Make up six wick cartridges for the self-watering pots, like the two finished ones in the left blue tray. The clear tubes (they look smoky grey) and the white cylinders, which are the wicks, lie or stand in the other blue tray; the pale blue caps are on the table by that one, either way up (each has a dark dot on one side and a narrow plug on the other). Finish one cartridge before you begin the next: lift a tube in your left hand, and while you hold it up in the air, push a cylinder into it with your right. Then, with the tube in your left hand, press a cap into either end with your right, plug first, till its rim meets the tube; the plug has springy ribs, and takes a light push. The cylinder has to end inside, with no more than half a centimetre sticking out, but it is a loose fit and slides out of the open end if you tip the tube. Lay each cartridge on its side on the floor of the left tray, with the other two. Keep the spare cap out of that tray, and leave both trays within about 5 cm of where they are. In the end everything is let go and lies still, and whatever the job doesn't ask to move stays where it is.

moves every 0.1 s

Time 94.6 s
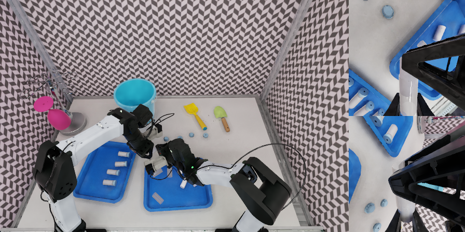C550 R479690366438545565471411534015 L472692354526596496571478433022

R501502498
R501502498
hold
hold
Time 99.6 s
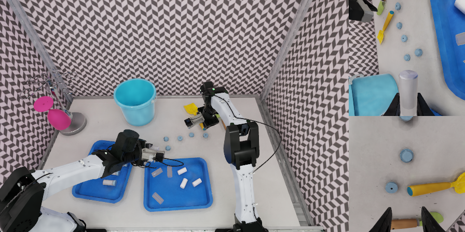C550 R536705405495599511464488592041 L473691365549560563488577437022

R514531486484503491500 L506471511546534481500
R513526476485502493500 L503480508538529483500
R510522479488501494500 L502490507530526486500
R509519482489501495500 L503497504521520490500
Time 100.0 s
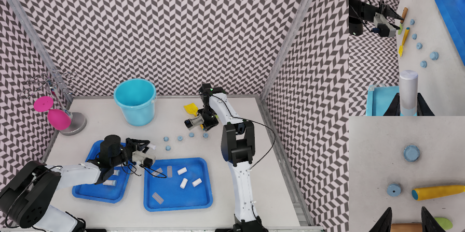C550 R537709404498600505465495594041 L470692370570533563489592464022

R509518483490501496500 L502500501515515493500
R508516485491501496500 L504497497511511495500
R508516485491501496500 L504496496508507496500
R507514487491500496500 L502498495505505498500
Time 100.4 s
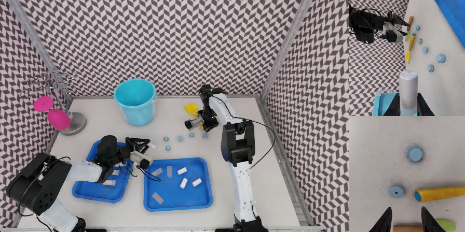C550 R537710403499600504465496594041 L471691371578523559491596474022

R507514487492500496500 L500501496502503499500
R507512488492500497500 L499505496
R505507492495500498500 L499506497
R503502495497500499500 L499506497
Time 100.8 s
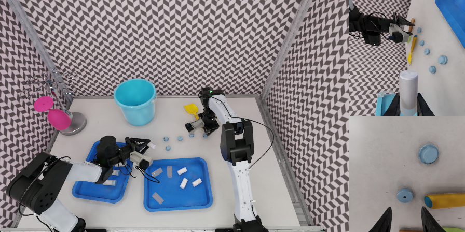C550 R539714400502600497466503594041 L471691370579522558491597476022

R501500498 L499505498
L499502499
hold
R499499502
R499499502
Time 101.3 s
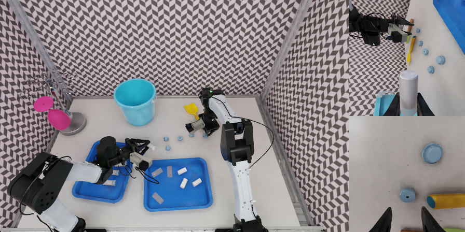C550 R539714399502600496466504594041 L471691370579522557491597476022

R499499502
hold
hold
hold
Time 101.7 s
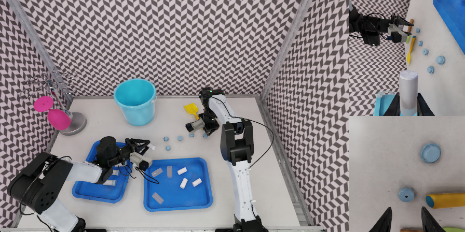C550 R539714399502600497466504594041 L471691370579522557491597476022

hold
R499502502501500500500
R498504505502500500500
R498510505
R498516504
R499520500
R499523497500500500500
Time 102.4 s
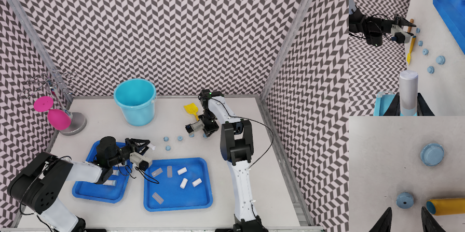C550 R539718399502600496466504594041 L471691370579522557491597476022

R499517498
R499510501501500500500
R499505502
R499504501
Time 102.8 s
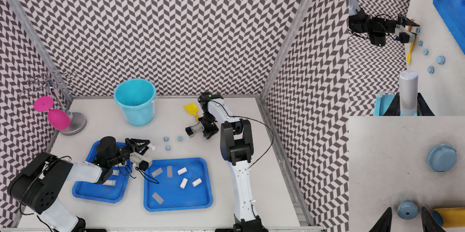C550 R539721399502600496466504594041 L471691370579522557491597476022

R499503501
R499503500
R499503500
R499503500
R500503500
R500503499
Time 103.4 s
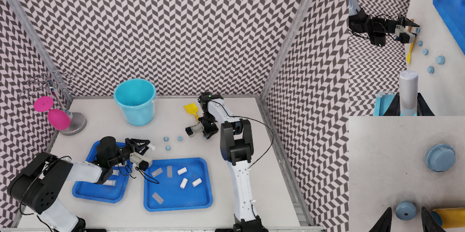C550 R539721399502600497466504594041 L471691370579522557491597476022

R501502499
hold
hold
hold
hold
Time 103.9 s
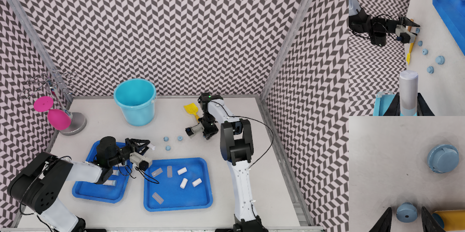C550 R539722399502600497466504594041 L471691370579522557491596475022

R500500500500500500478
R500500500500500500478
R500499500500500500488
hold
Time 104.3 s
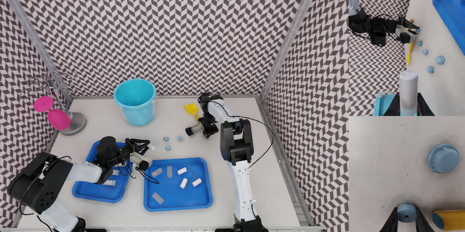C550 R539722399502600497466504594024 L471691370579522557491596475022

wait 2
R500500498499500500506
R501500495
R499494496498501501500
R497489496498502502500
R489478498500504507500
R481469503504507513500
R469461504508512522500
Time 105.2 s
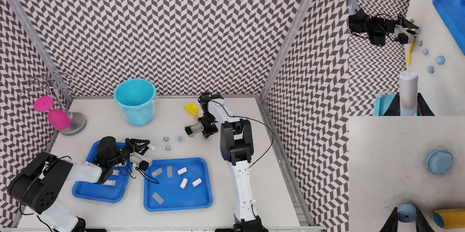C550 R537720398498600495470504595024 L471691370579522557491596475022

R459451504511516529500
R451446496513520537500
R445446491514523542500
R444451485513524545500
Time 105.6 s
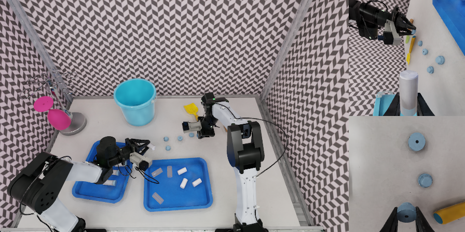C550 R527712391470595504491493599024 L471691370579522557491596475022

R442452488513524546500
R441450492514524547500
R440446496516523547500
R443439499518524547500
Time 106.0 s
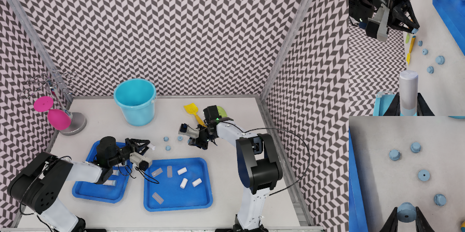C550 R514707380442579521522491597024 L471691370579522557491596475022

R445432501520524548500
R448428497521525550500
R451424493522526552500
R452432483519525551500
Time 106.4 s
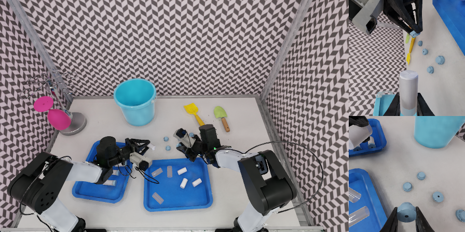C550 R500702371426552542548496588024 L471691370579522557491596475022

R454438476517524550500
R455447475514520544500
R457454479511517539500
R464461494510514531500
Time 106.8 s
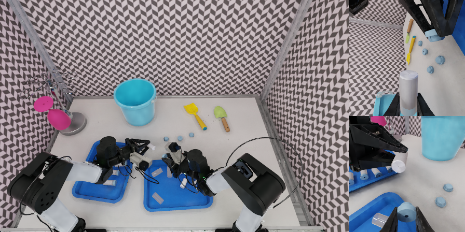C550 R484701358421530553558509581024 L471691370579522557491596475022

R473464506509511524500
R484461514510509519500
R488460517510507516500
R491461514510505513500
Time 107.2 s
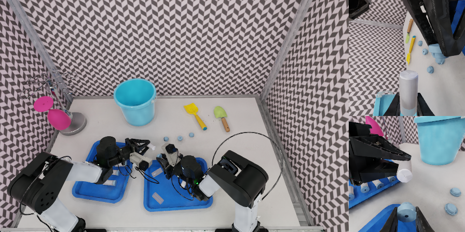C550 R480699360423521560563514576024 L471691370579522557491596475022

R492466509509502511500
R494471506508501509500
R494473505508501508500
R494473505508501508500
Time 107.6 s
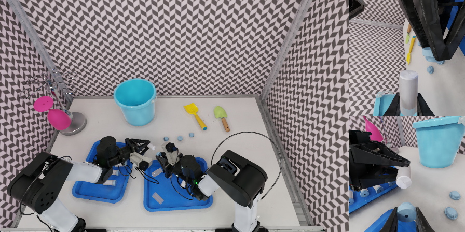C550 R480698360423519561563515576024 L471691370579522557491596475022

R494473505508501508500
R495476504507500507500
R497482503505500505500
R499489501503500503500
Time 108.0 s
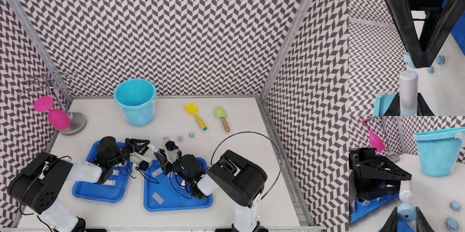C550 R478692362422511562563514576024 L471691370579522557491596475022

R500494500
R500497500
hold
hold
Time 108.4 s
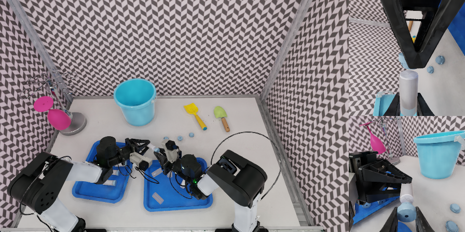C550 R478691362422510562563514577024 L471691370579522557491596475022

hold
L502500499503501502500
L503500498505502504500
L505500497505503504500
L505500496504503503500
L506500495503503502500
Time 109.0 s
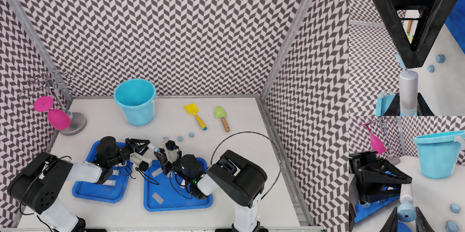C550 R478691362422510562563514577024 L471692370579522557488597478022

L509500494502503501500
L509500494509505506500
L509500495516506511500
L507500496507504505500
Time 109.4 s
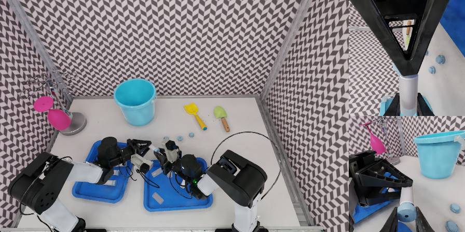C550 R478691362422510562563514577024 L473692369580523556483597485022

L506500496496501497500
L504499496485499489500
L504499495479498485500
L506499495490501493500
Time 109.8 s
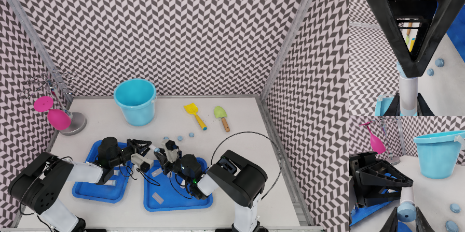C550 R478691362422510562563514576024 L473692369580523556489597477022

L507500494504504502500
L509500493506504503500
L510501491503503500500
L509501492500502497500
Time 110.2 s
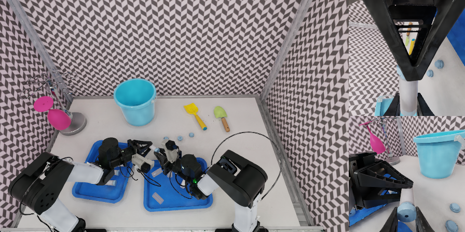C550 R478692362422510562563514576024 L474692368580522556489597477022

L510501491498501496500
L510501491498502496500
L510500492498503497500
L510500492499504498500
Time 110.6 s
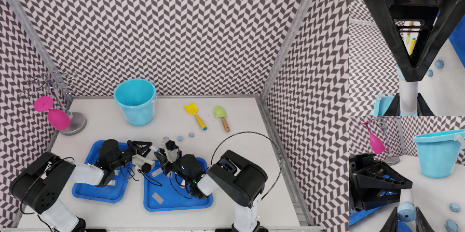C550 R478692362422511562563514576024 L473692368579522558491597476022

L510500492499505498500
L510500492499505498500
L510500492499505498500
L510499492500505499500
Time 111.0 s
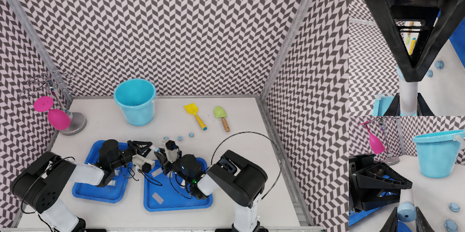C550 R478692362423511563564514576024 L474692368579521558492597475022

L509499492500505499500
L507499493500504499500
L505499494500504499500
L505499494500504499500
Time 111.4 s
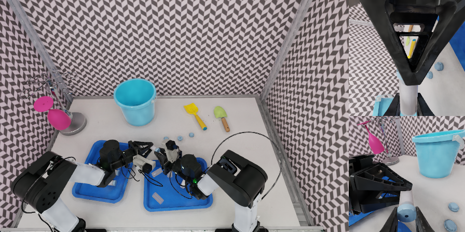C550 R479692362423511563564514576024 L475692367579521557492597475022

L505499495500503500500
L504499495500503500500
L504499495500503500500
L504499495500503500500
L504499495500503500500
L504500495500503500500
L504499495
L504500495
L504499496
L504500495
L504499496
L503499496
L504500496
R499499499500499500523 L504499496
R499499499500499500523 L504499496
R499499500500500500514 L499500501
